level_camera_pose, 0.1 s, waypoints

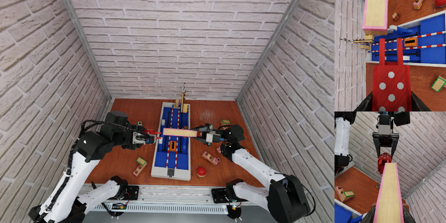R 121 563 323, -99 -12 1, 8 -64 76, 31. L -104 556 310, 53 69 49, -5 60 -80, 46. Camera 890, 1 78 63, 100 -1 0
R530641331401488501508436576031 L474639328553569549495560420046

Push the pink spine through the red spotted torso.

R528642331401489501508437578000 L477635329556564552499564423000
